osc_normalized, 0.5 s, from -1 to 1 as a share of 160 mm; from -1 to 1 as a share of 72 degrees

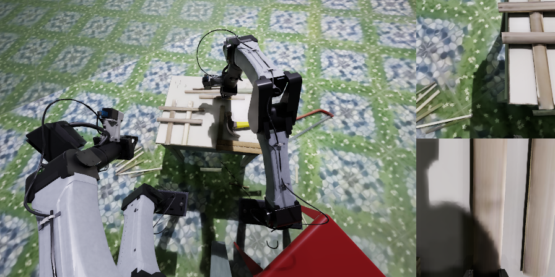R 480 -16 14, -2 21 -98, 100 5 -1, 19. L 197 299 125, 63 5 -78, 2 -100 -4, 37. Camera 60 -3 560, 34 7 -94, 9 -99 -4

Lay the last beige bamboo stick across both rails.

[0.000, 0.047, 0.445, 0.039, -0.109, 0.000, 1.00, 0.000, 0.000, 0.000, 0.000, 0.000, 0.000, 0.17]
